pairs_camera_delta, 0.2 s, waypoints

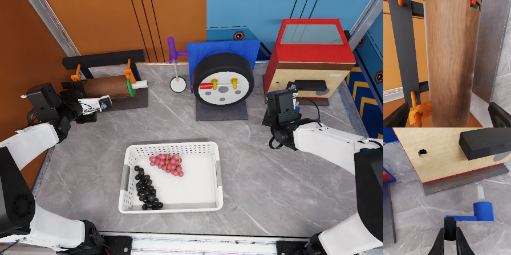R 308 -49 756, 35 -28 89, 92 30 -27, 16. L -354 -111 758, 12 -51 85, 11 86 50, 98. Camera 720, -6 -50 -86

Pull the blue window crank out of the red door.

R: position x=+32 y=+29 z=+19 rotation rx=+0.0 ry=+7.8 rz=+7.5 grip=-16 | L: position x=+0 y=+0 z=+0 grip=+1
